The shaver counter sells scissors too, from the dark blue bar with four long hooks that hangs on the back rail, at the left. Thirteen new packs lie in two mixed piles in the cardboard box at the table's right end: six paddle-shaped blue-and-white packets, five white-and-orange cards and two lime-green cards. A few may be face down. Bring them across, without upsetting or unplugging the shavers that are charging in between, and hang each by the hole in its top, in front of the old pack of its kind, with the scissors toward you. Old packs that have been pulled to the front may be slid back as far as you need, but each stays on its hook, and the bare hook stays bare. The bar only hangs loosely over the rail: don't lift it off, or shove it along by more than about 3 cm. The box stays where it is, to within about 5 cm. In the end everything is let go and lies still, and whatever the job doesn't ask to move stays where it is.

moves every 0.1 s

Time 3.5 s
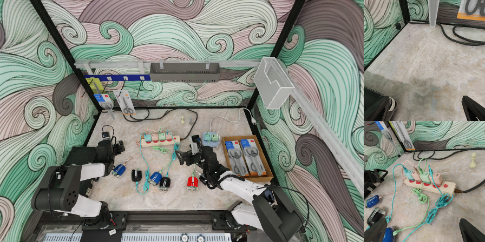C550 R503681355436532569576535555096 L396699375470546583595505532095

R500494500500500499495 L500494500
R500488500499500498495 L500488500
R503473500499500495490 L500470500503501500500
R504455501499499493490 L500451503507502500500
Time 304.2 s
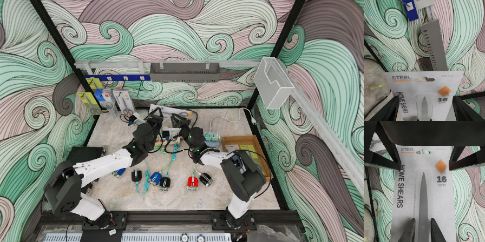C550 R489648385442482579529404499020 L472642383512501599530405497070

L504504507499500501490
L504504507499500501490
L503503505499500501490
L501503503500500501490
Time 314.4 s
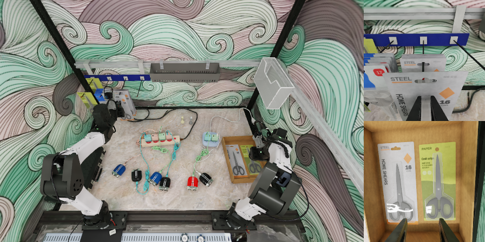C550 R599695349494595531600506500042 L413650412501513599600501499012

R519519523533495493500 L498513510
R520517523534494491500 L498513509497500501500
R518514522530494491500 L498514507497500501500
R515509522525495491500 L498514506497500501500
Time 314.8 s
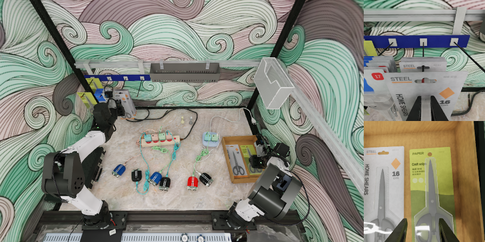C550 R604708351496584553600504502042 L413649414501512599600501499012

R512505522520495492500 L498516504496500500500
R508504517515496494500 L498516504496500500500
R505507511510497496500 L498516504496500500500
R502507507508498497500 L498516504496500501500
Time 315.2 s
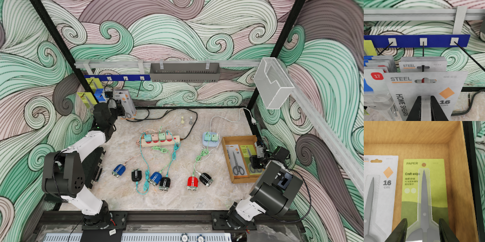C550 R606710354498578562600499504042 L413649414501513599600501499012

R500508506506498498500 L498514504497500501500
R499508504505498498500 L498510502
R500508503504498498500 L499504501
R499507502504499499500 L500501500
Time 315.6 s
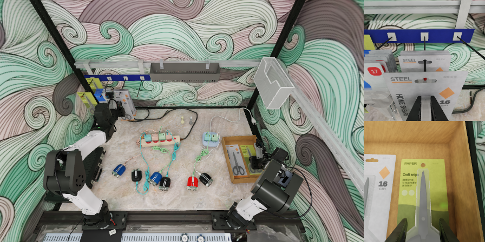C550 R607713355498577564600498505042 L412653415500515599600501500012

R498507501503499499500
R498507501503499500500
R498505501503499500500
R498504501
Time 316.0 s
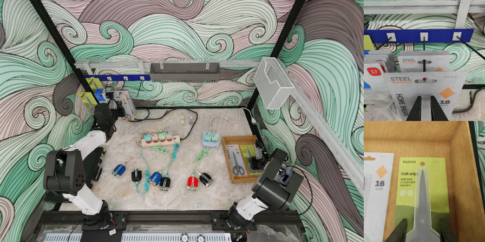C550 R607715355499577564600497505042 L413653415501515599600502499012

R497502501
R497501500
R497502500
R497502500
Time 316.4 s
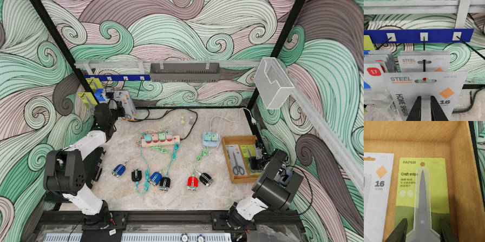C550 R607715356499576565600497506042 L413653415501515599600502499012

R498501500
hold
hold
hold
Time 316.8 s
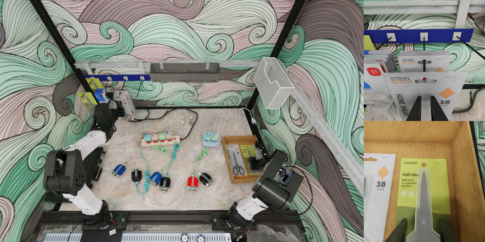C550 R607715356498575566600497506042 L413653415501515599600502499012

hold
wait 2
R500503500
R500504500498500501500 L500501501
R500506500 L499501502
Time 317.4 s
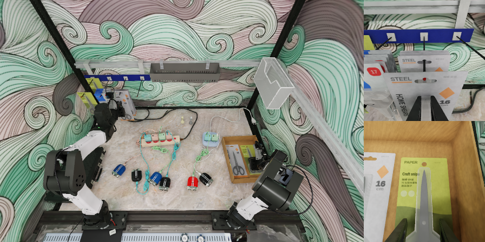C550 R606716356498575566600498506042 L413653415501515599600502499012

R501505501 L499501503
R501503501 L499500504
R502502502499500500500 L499498505
R502501502 L499498505
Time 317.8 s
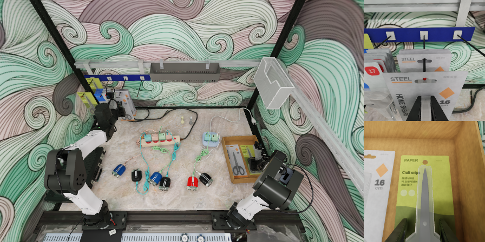C550 R606717356497575566600499507042 L413654416501516599600502499012

R502501501 L499498505
R502501501 L499498503
R502501501 L500498503
R502501501 L500498502
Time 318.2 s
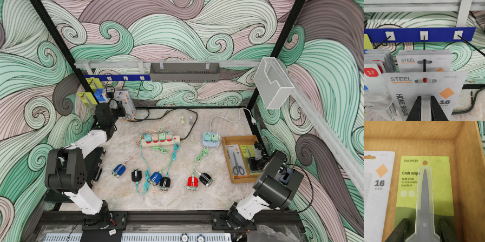C550 R606717356496575566600499507042 L413654416501516599600502499012

R502501500 L500498502
L500498501
L500498501
L500498501
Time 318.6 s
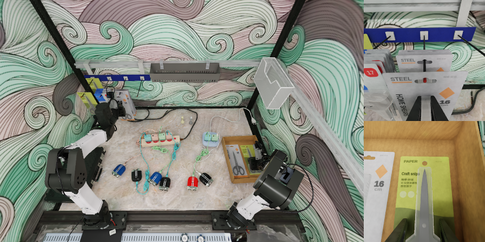C550 R606717356496576565600499507042 L413654416501516599600502499012

L500498501
L500498501
L500498500
hold
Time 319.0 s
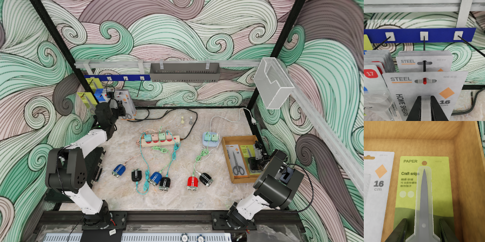C550 R606717356496576565600499507042 L413654417501515599600502499012

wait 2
R500501499500500500495 L500501502
R500501499500500500495 L500502504499499500500
R500501499500500500490 L500503510
R500501500500500500490 L500504513
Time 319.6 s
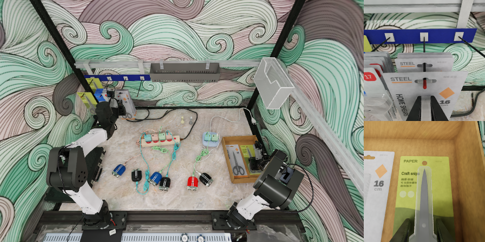C550 R606717356496576565600499507034 L413653418501515599600502499012

R500500500500500500490 L500506512
R500501500500501500490 L500505510
R500501500500501500490 L500504506
R499501499500501500490 L500502506
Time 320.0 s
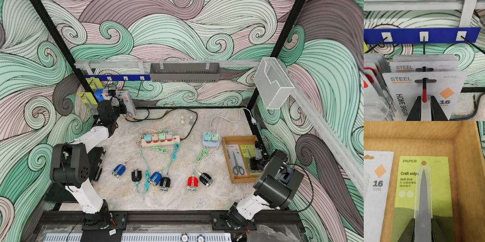C550 R607717356497576565600499507020 L413655422501516599600502499012

R499501499500500501490 L500502507500500499500
R499501499500500501495 L500502508
R499501499500500501495 L500503508
R499501500500500501495 L499503505
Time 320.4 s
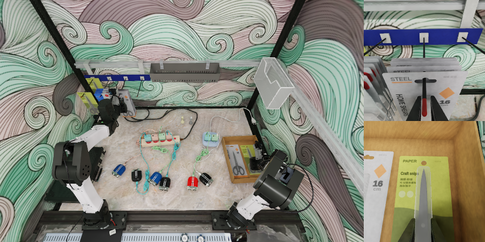C550 R607717356497576565600499507020 L413655424501515599600502499012

R499500500500500501505 L499502503
L499502501
L499502500
L499503500
L499503500
L499503500
L500503500
L500502500
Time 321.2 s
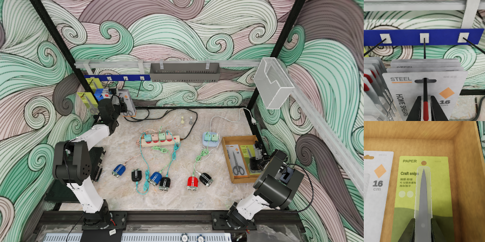C550 R607717356497576565600499507020 L412655425500515599600502499012

hold
hold
hold
hold
R499495499 L500500500500500500540
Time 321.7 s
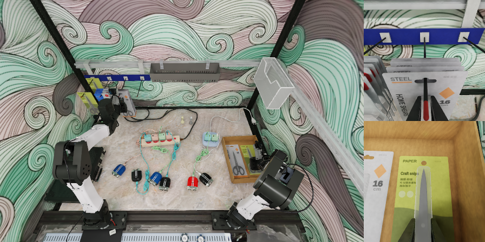C550 R607717356497576565600499507020 L412655425500516599600501499020

R499489499 L500500499500500500540
R499474499 L500501491500500501540
R500459500 L500501483500500501540
R500456501 L500501480500500501538
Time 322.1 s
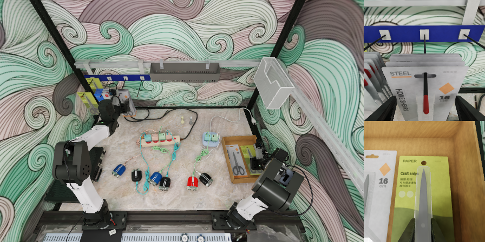C550 R606713355496578562600501506020 L412657423500518598600501499084

R499448506504498496500 L502496471502500499519
R496446507505497495500 L504487464504500498500
R494442507506496494500 L505485458505499497500
R489439509508493491500 L510482458505499494500
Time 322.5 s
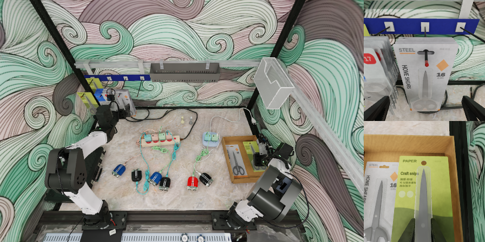C550 R606700355498578563600498506020 L412658413500518598600499500095

R485440510510490489500 L515482460505499491500
R482444510510489488500 L520485463505499489500
R481444510511488486500 L523487465504499486500
R480442512512488484500 L524488467504498483500
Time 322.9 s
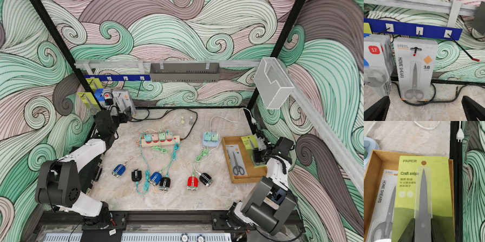C550 R601688356499575566598489514020 L419654403503515599599488499095

R481442512513487483500 L523488469504497482500
R479442513514486482500 L524488468503497480500
R477443513515486482500 L523489467503498479500
R478449512514487484500 L519491470502498481500
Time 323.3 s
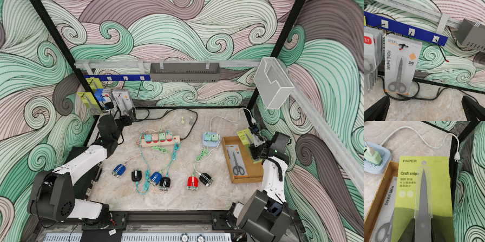C550 R594677358500570571594475524020 L428649395505511599595470498095

R473450513515486484500 L520493468501498480500
R470451514516484484500 L522495467500499479500
R472456513515486485500 L519499470499499482500
R470456514517485485500 L518499470499499481500
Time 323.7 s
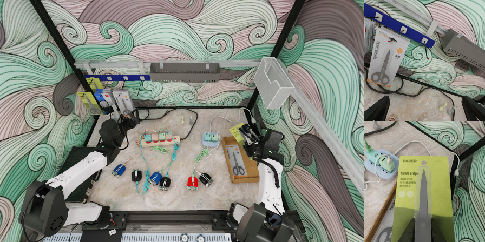C550 R585670360497566575586463535020 L436644387509507599587452496095

R468456515519484485500 L519500469498499480500
R471458515518485487500 L517503471498500483500
R469458515520485487500 L518501471497501482500
R466459515520485487500 L517502471497501481500
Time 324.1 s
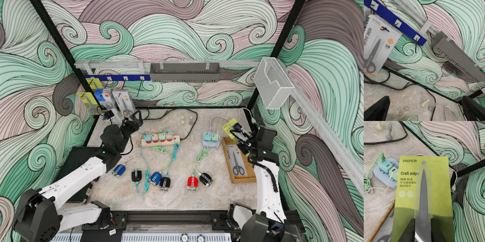C550 R575665363492559580576452543020 L443641379513504599576436493095

R468461514520486488500 L516504474497501483500
R467459514521485488500 L519505477497501483500
R466459514522485488500 L520506482496500482500
R467460513521486489500 L519507485496500484500
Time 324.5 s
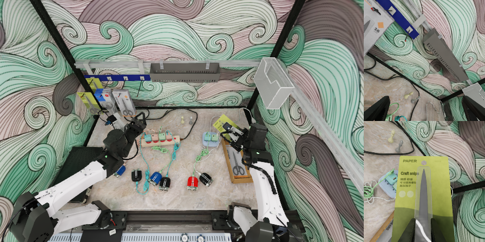C550 R564660366484553584565441549020 L451640373517503598563423491095

R464460513522486490500 L522507492496500483500
R462459513524485490500 L525506499497499481500
R465461512523486492500 L525505502497499483500
R463463512524486492500 L525498506499498482500
